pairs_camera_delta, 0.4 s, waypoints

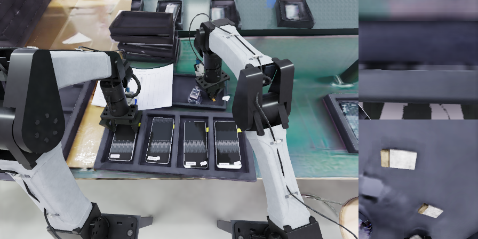R 126 -89 651, 15 60 79, 90 -42 15, 14. L -187 35 592, -1 71 70, 100 4 -3, 76. Camera 551, -3 -48 -88

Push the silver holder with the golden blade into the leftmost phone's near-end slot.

R: position x=+0 y=-1 z=-1 rotation rx=+0.1 ry=+0.1 rz=-0.1 grip=+11 | L: position x=+0 y=+0 z=+0 grip=-16
